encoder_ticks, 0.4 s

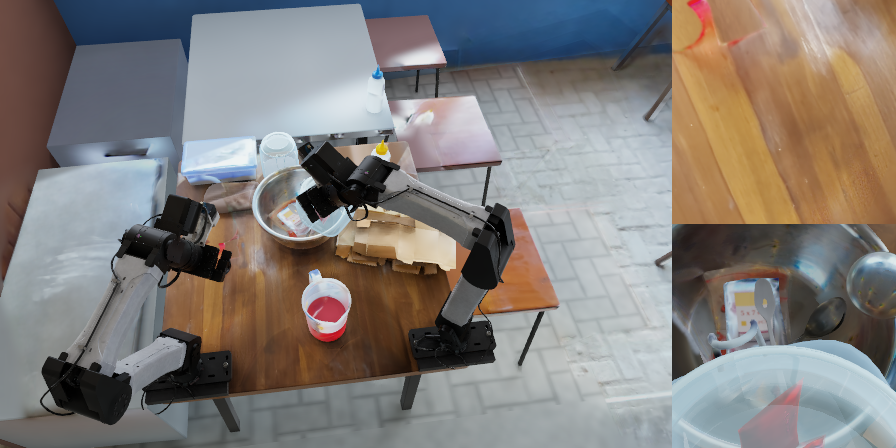R joints 52 88 89 -56 19 14, 284 -37 263, 59 22 -78, 49 -86 12, 93. L joints -24 51 58 -73 0 -1, 174 232 202, 37 -17 -91, -40 -92 1, 94. Camera -376 18 1111, 56 -7 -83, -12 -99 0
2637,3051,3060,1410,2263,2205,93,1777,2632,2712,1216,2053,2042,94

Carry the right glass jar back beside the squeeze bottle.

2390,3189,3195,1505,1962,1924,83,1777,2632,2712,1216,2053,2042,95
